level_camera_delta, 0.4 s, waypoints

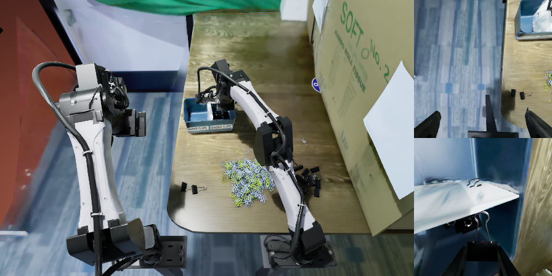R 51 768 705, -6 89 45, -1 -45 89, 32. L -237 545 416, -3 88 48, 100 2 3, 92. Camera 866, -2 82 57, 100 2 0

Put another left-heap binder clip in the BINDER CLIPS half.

R502535496493500497496 L500500500500500500500
